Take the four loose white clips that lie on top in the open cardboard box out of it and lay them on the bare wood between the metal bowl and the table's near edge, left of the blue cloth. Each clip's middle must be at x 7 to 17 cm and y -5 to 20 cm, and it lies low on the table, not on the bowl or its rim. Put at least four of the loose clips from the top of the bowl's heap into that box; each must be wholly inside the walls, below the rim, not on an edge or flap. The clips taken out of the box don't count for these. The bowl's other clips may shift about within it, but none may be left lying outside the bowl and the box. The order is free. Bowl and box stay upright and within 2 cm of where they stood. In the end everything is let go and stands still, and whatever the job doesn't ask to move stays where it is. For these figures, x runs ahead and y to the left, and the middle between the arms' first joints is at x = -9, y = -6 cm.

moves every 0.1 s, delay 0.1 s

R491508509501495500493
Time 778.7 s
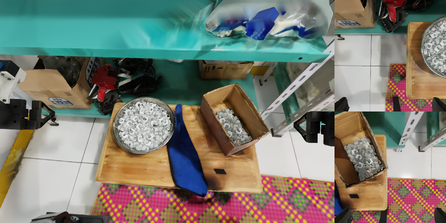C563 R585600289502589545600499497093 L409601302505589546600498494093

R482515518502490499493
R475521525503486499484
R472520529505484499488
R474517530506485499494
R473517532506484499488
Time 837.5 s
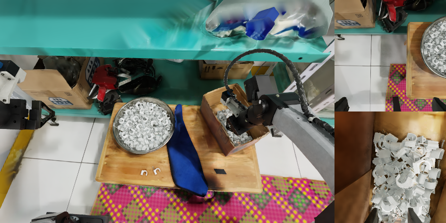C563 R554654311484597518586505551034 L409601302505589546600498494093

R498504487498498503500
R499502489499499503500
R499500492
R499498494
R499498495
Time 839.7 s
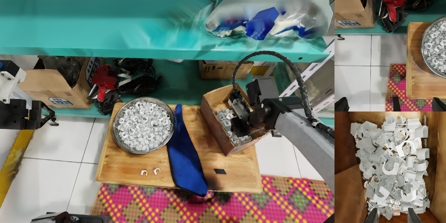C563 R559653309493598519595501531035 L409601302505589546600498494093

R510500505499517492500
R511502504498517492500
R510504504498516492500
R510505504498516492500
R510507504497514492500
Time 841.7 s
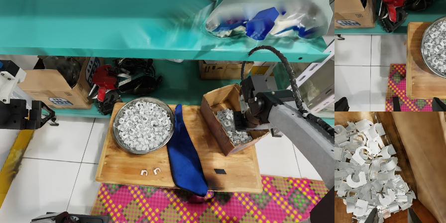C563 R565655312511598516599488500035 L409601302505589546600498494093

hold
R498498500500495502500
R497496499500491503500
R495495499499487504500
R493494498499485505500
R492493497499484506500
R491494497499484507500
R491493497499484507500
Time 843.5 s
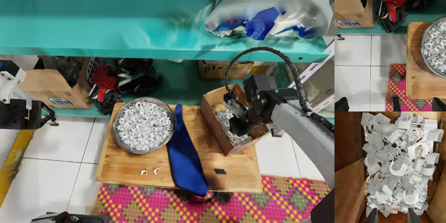C563 R557654309491599510587503549035 L409601302505589546600498494093

R492502495498489507500
R492504496498491506500
R493504496498493505500
R495503497499495504500
R496501497499497504500
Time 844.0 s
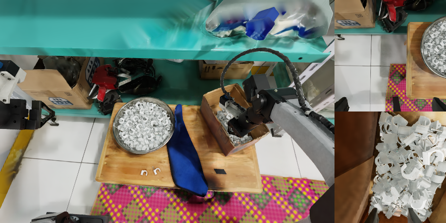C563 R555654308486599507581507558035 L409601302505589546600498494093

R497501497499498504500
R497501497499498503500
R497501497499498503500
R498501497499498503500
R498501498
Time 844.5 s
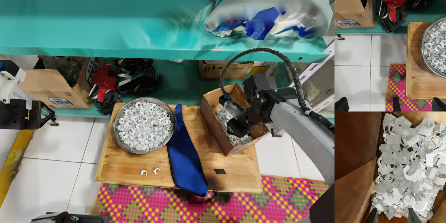C563 R554654308484599507580508559035 L409601302505589546600498494093

R500501498
R501501498
R502501498
R501501499
hold
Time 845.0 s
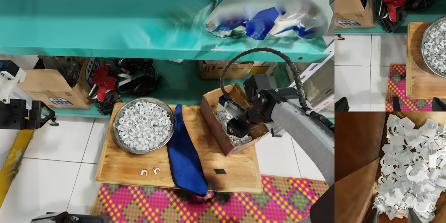C563 R554654308482598506579510560035 L409601302505589546600498494093

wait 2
R502499500501505498500
R503497501501509496500
R505496501502512495500
R507494503503514494500
R509493504504516493500
R509491506506516493500
R508490507507516493500
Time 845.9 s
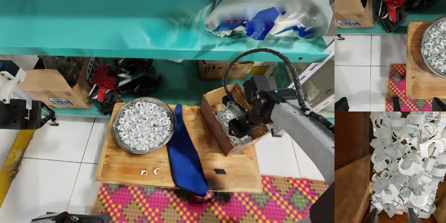C563 R557656307488599506587508548035 L409601302505589546600498494093

R508488508507516493500
R508487509508516493500
R508488509508516493500
R508488509509516493500
R508488509509517493500
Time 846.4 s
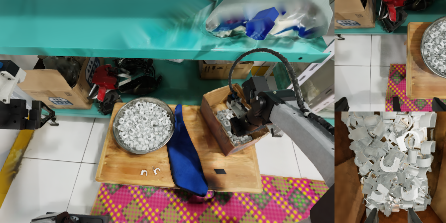C563 R559656308496600508595501532035 L409601302505589546600498494093

R508488509509517493500
R509488509509517493500
R509488508509516494500
R509489508509516494500
R509491508508514494500
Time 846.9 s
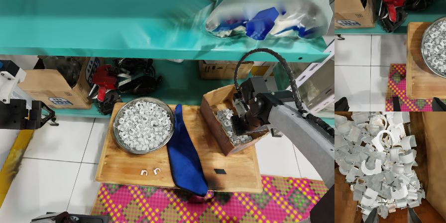C563 R563656308505599510599494513035 L409601302505589546600498494093

R508492509507512495500
R508494509506509495500
R506494508506507496500
R505494508505505496500
R504494508505504497500
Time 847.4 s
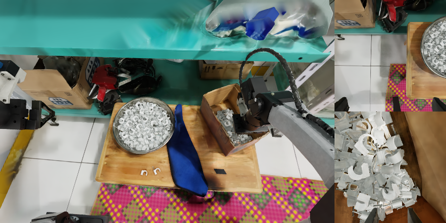C563 R564656309508599511600491504035 L409601302505589546600498494093

R503495507505503497500
R503495507505502497500
R503495507505502497500
R502495506504501498500
R501496504503501498500
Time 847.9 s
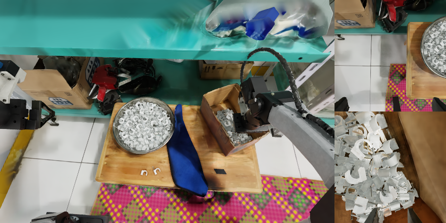C563 R565656310510599513599490502035 L409601302505589546600498494093

R500496502
R499496501
R499497500
R499497500
R499497500
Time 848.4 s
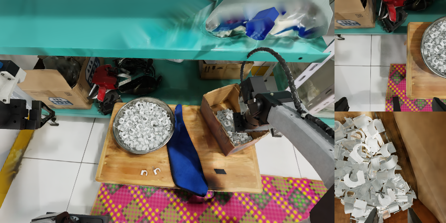C563 R565656311512598515599488501035 L409601302505589546600498494093

R499498500
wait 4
R499507500497499500500
R499512500496499500500
R498517500494499500500
R498520500493499500500
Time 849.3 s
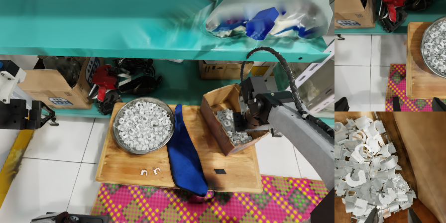C563 R565655311512598515599488501035 L409601302505589546600498494093

R498521500493499500500
R498518501494499500500
R498516502495499500500
R498516502495499500500
R498516503495499500500
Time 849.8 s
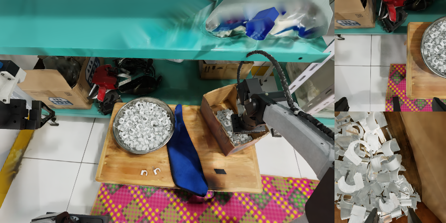C563 R565660310513599510599487502035 L409601302505589546600498494093

R499513503496500500500
R498509504
R498507504
R499506504
R499507504
R499507504
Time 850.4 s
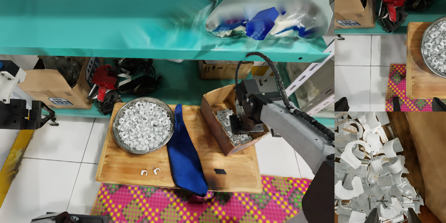C563 R565662311513599508599487502035 L409601302505589546600498494093

R499506502
R500504500
hold
hold
R500501500500500501478
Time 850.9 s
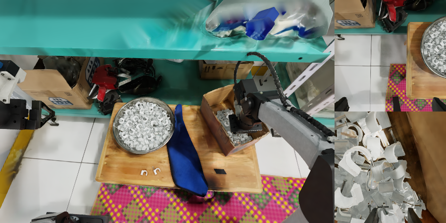C563 R564663311513599507599487502035 L409601302505589546600498494093

R500501499499500501478
R500501499500500500487
R500500499500500500489
R500500499500500500489
R500500499500500500489
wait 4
R500489500503500501490
R500476500507500501490
R500457500513500502490
R500439501519500502490
